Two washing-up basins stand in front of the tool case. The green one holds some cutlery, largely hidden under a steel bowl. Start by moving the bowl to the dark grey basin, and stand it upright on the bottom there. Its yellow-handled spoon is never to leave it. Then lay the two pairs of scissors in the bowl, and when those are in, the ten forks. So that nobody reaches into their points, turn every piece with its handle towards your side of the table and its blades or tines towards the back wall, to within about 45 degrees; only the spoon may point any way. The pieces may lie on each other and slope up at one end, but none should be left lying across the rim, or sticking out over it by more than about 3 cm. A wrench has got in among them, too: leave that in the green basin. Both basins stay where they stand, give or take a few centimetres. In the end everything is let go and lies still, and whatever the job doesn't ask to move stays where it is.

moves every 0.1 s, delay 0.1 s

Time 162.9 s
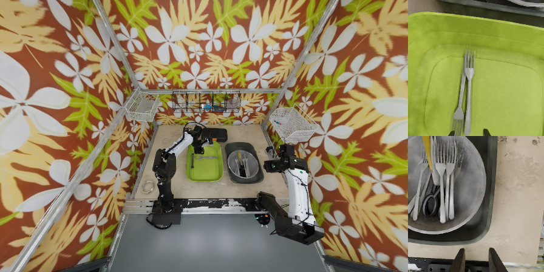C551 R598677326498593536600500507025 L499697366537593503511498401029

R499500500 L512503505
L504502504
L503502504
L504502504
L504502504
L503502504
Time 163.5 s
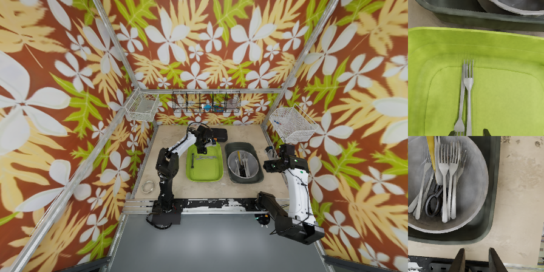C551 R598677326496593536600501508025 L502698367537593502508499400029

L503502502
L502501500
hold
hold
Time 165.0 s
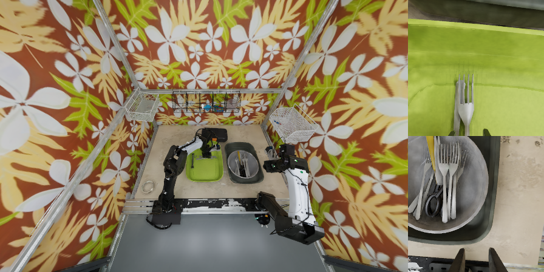C551 R598677326496593536600501508025 L512716367535594500508497400029

L505516503
L503517501
L501518498
L499517497
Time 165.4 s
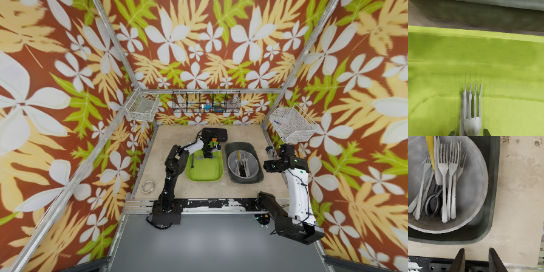C551 R598677326497593536600501508025 L514720369537593503509500400029

L498513497
L498510497
L497509496
L497509495
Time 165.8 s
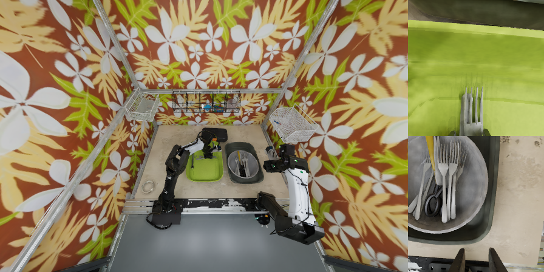C551 R598677326497593536600501508025 L514721370537593504509500400029

L497507496
L498504497
L498504497
L498503496
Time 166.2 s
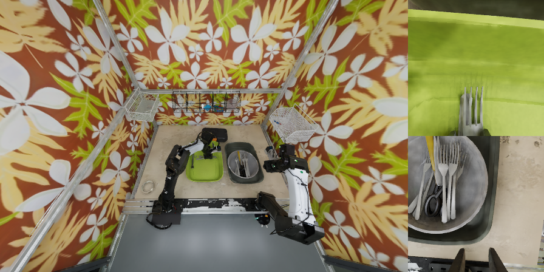C551 R598677326497593536600501508025 L514723369538593504510501400029

L497503496
L497503496
L498502496
L498501497
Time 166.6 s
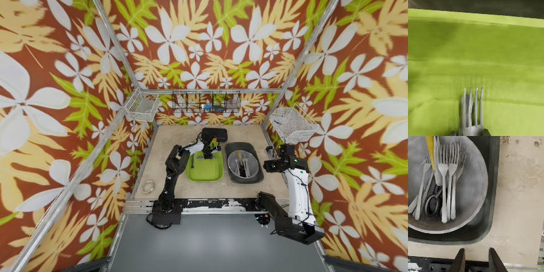C551 R598677326497593536600501508025 L514723370538592505510501400029

L498501497
L498501497
L498501497
L498501497
L498501497
L498501497
L498501497
L498501497
L498501497
L498501497
L498501497
L499501497
L499501497
L498501498
L498501498
L499501498498500501481
L499501498498500501481
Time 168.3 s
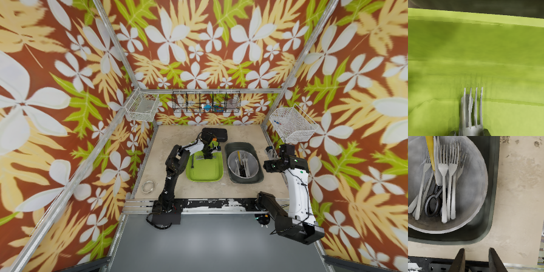C551 R598677326497593536600501508025 L514723370538592505510501400025

L499501497498500501489
L499502498499500500492
L499502498499500500492
L499502498499500500492
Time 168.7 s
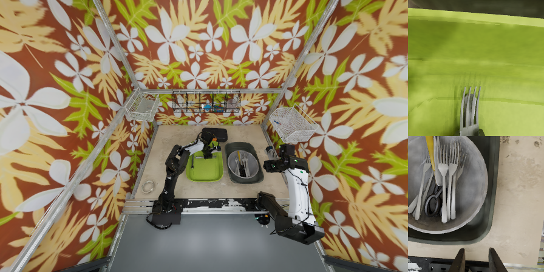C551 R598677326497593536600501508025 L514723370538593505509501400019

L499496498
L499489499
L495473498
L493456499
L491436503
L492419511505500496490
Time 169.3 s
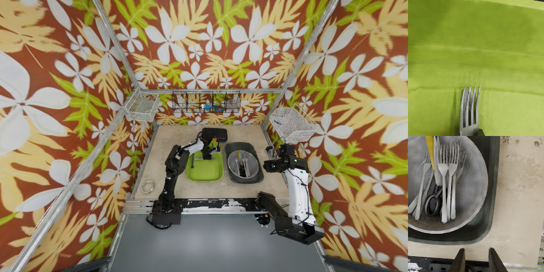C551 R598677326497593536600501508025 L511721364532595496509493401018

L498415520510500493490
L499420522513500491490
L502443519512500492490
L505461517511501492490
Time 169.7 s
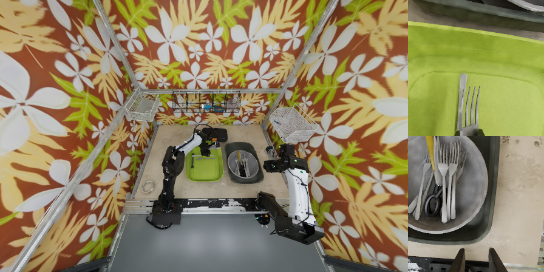C551 R598677326497593536600501508025 L507705364530595494511491401018

L508470520511501492490
L511471523513501491490
L512471526513501490490
L513471527514500490490
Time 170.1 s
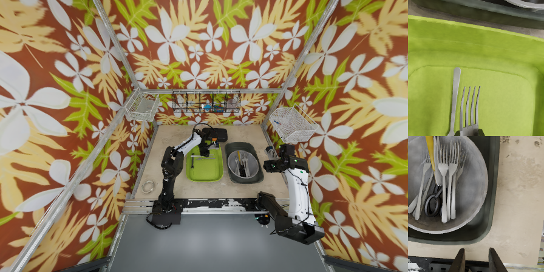C551 R598677326497593536600501508025 L506703362529595492510489401018

L512473525513500491490
L510479518510500492490
L508487512507501494490
L506494507504500497490
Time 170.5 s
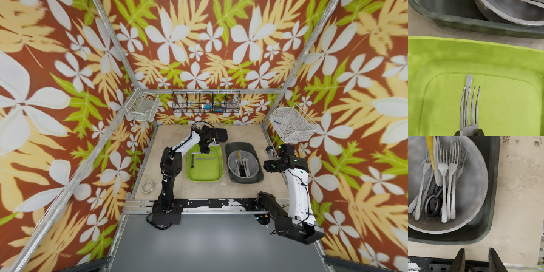C551 R598677326497593536600501508025 L507697367535594500510496401018

L503499504
L502501502
hold
hold
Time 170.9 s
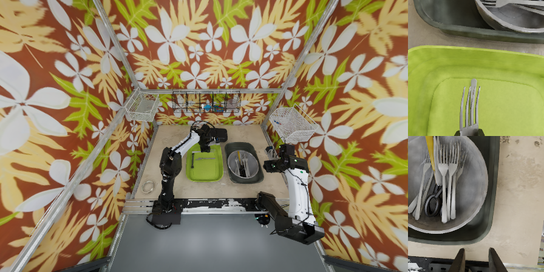C551 R598677326497593536600501508025 L509696368537593503509499400018

L500502499
L499502500
L499503500
L499503500
L499504499
L498504499
L498503499
L499504499
L499503499
L499503499
L498503499
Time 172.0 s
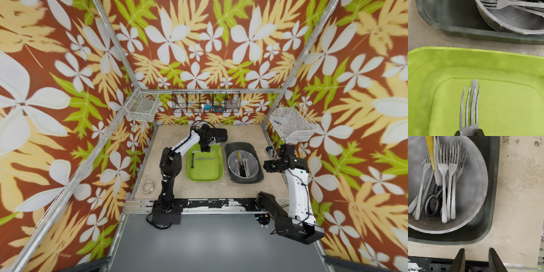C551 R598677326497593536600501508025 L509695368537593503510499400018

L499503500
L499503500
L509501498497494500490
L518500496493488500490
L536496493488477499490
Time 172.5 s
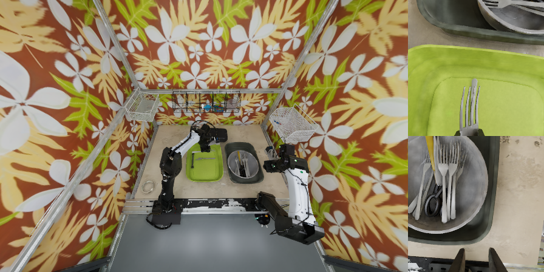C551 R598677326497593536600501508025 L509695369536593503513498401018

L550493488484469498490
L561493484480461495490
L564495482477455494490
L567497483476452491490
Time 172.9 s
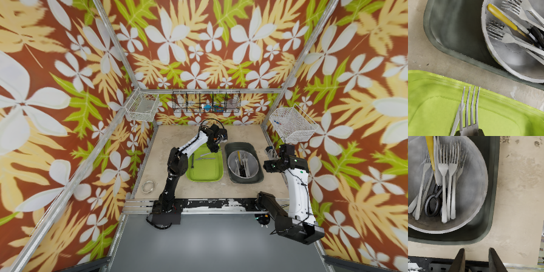C551 R598677326497593536600501508025 L525694366538592501539485409018

L570498485476450488490
L574499486478450484490
L579497490481450481490
L582497495485450477490
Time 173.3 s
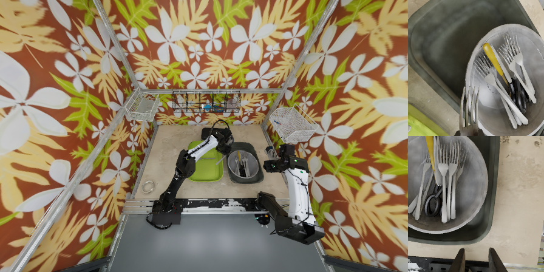C551 R598677326497593536600501508025 L546695359545589501572464441018

L583498500488450475490
L572505505492455476490
L561515508494460479490
L541526511497470485490
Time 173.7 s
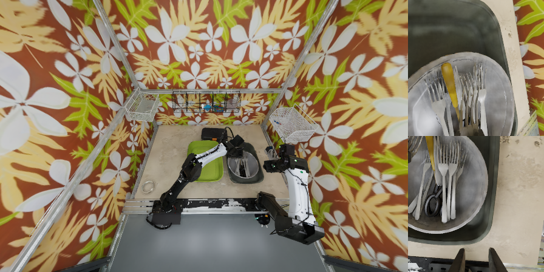C551 R598677326497593536600501508025 L569696354558580513581445480018

L527530513499478489490
L514524513501486492490
L509515512503491493490
L508504509504495494490
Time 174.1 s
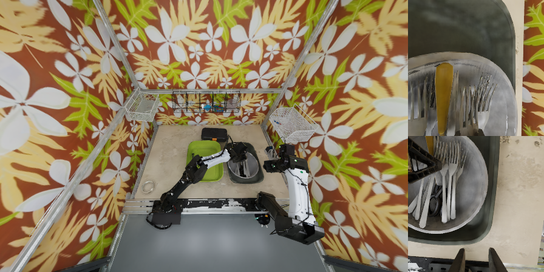C551 R598677326497593536600501508025 L575707355559577522579439499018

L508500507504497495490
L507498505503499496514
L505499503503499497510
L504500503503500498507
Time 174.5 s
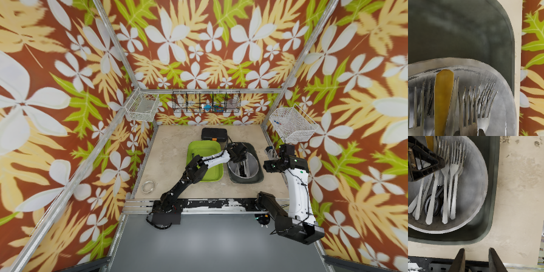C551 R598677326497593536600501508025 L576707357561575524578437501024

L504501502503500498500
L503501501
L501502501
hold
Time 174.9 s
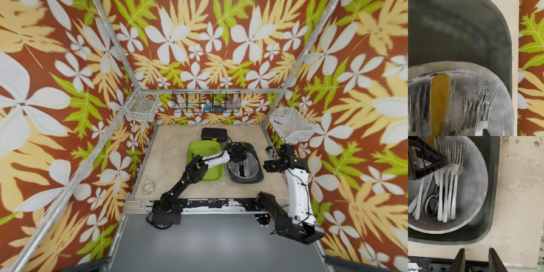C551 R598677326497593536600501508025 L577707358562574526576435500028

hold
hold
hold
hold
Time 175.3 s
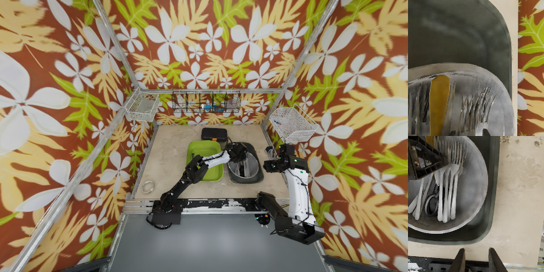C551 R598677326497593536600501508025 L577708358563573526576435500028

L499491499
L497483500
L484473504500502502500
L473464509500503503500
L452460516501505505500
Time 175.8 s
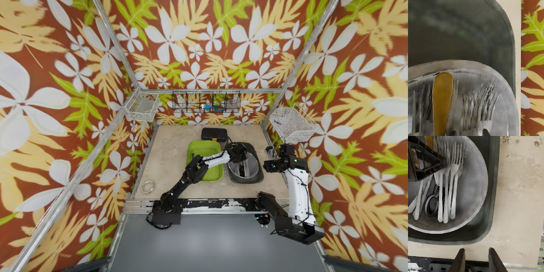C551 R598677326497593536600501508025 L576708357561575525578437499028

L434458524502506505500
L420464527502508506500
L417472526502509508500
R492502510499494500506 L419480519502512509500
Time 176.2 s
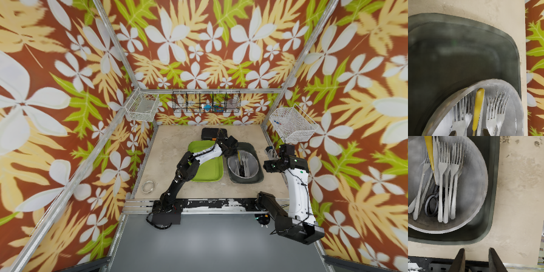C551 R598677326497593536600501508025 L556700366556579525582443495028

R484505519499489500506 L420484511501514509500
R470510536498479499500 L419485503501514509500
R462511549499473499500 L418482499502514509500
R453511557501469498500 L417480496503515508500
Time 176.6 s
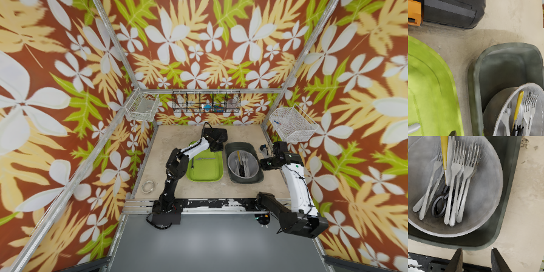C551 R591681332490595530597502523030 L530699373549584521587452488028

R448506562503467498500 L418480493504515508500
R440502560506465499500 L418482490503515508500
R435500557506465499500 L418484488503515508500
R430503549505465500500 L420484483503516508500
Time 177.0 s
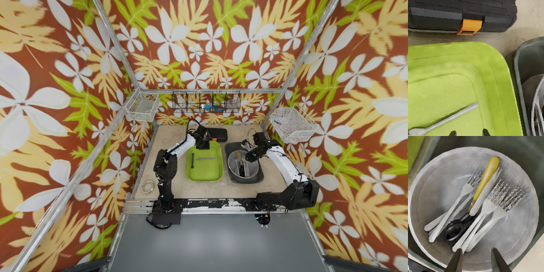C551 R574688349483597519583503556030 L503695375543588521589462477028

R427505543503465500500 L420485478504516509500
R424506535503466500500 L422485473504517509500
R422506530502466500500 L423484469505517509500
R420507522501467500500 L424485467505517509500
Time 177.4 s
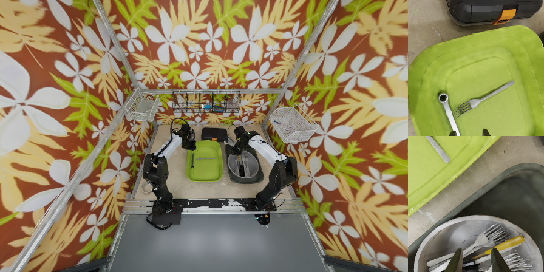C551 R550692362479597513558502582030 L476692373536591521590472466028

R420507516500467500500 L425486464505518509500
R424509507499469499500 L427486460506518509500
R427510501498470498500 L429487456506519509500
R442508496497475497500 L435487452507520509500
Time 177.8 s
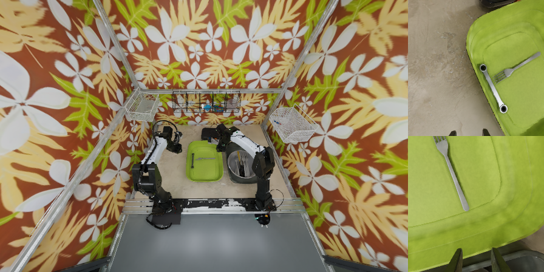C551 R523696370476597508528499596030 L450689365529593524587484454028

R455507494496479497500 L440486451508520509500
R479505491496487497500 L454489457506519507500
R494503491495492497500 L467490464505517505500
R502501490495496498500 L487493476503514502500
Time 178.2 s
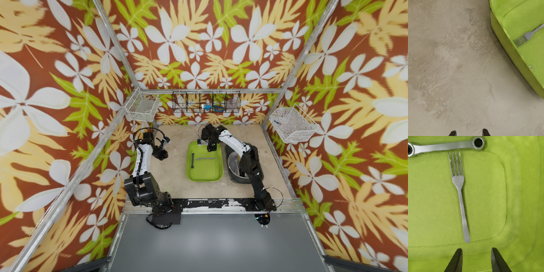C551 R508698372476597504509498600030 L427686354522593528582498443028

R501501493496497499500 L500495483501510499500
R500502494497498499500 L507495488500506497500
R500502494497498499500 L508494490500503496500
R499502496498498500500 L509494491499501495500
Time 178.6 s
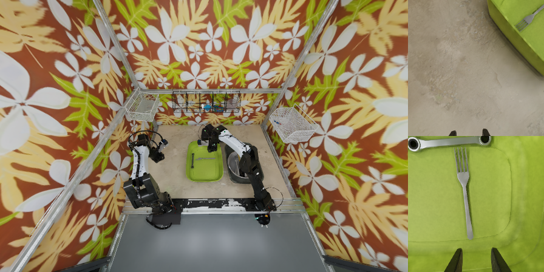C551 R509698370478597502508500600030 L424686351520594529576503435028

R499501497 L509494491499500495500
R499501498 L507494493499500496500
L505496495500500497500
L502497498
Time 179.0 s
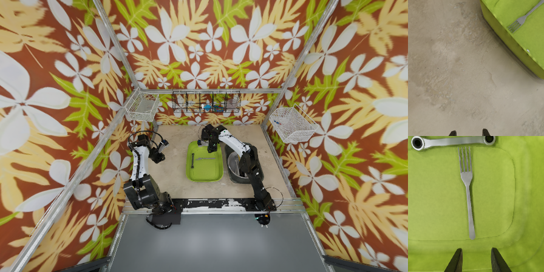C551 R509698370478597500506501600030 L426685349523593528575501434028

hold
hold
hold
L499500502
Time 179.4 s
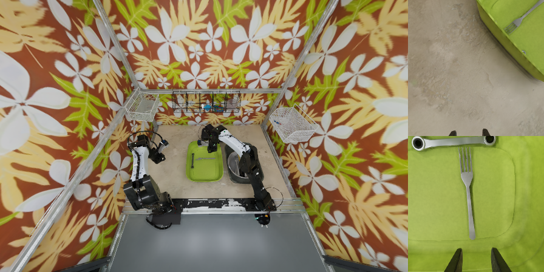C551 R509698370477597500506501600030 L426685349525593527575499434028

L499499502
L499499501
L499499501
hold
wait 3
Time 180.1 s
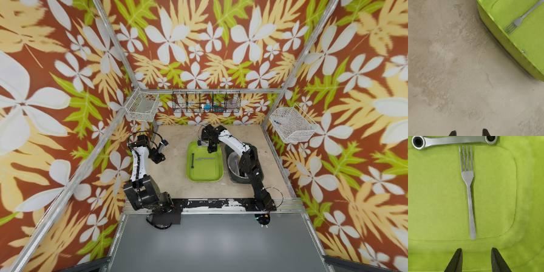C551 R509698369478597500506502600030 L426685349525593527575499434028

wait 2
R494510498500498500500
R488521495500496500500
R482539493500494500500
R477551494500494500500
R478551499501495501500
